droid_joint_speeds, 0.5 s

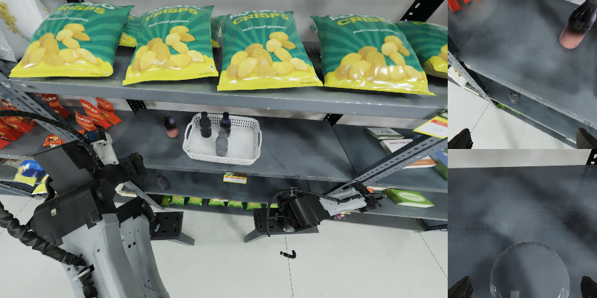R joints -78 194 60 69 -58 -59, 185 -413 -297, 88 -4 -48, -7 -100 -4, 93. L joints 33 13 30 -57 13 6, 157 287 166, 74 22 -63, 33 -94 6, 86. Camera -85 -2 561, 59 -4 -81, -4 -100 2

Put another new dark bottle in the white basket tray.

[0.00, 0.00, 0.01, 0.00, 0.00, 0.00, 0.65, 0.00, 0.00, 0.00, 0.00, 0.00, 0.00, 0.08]
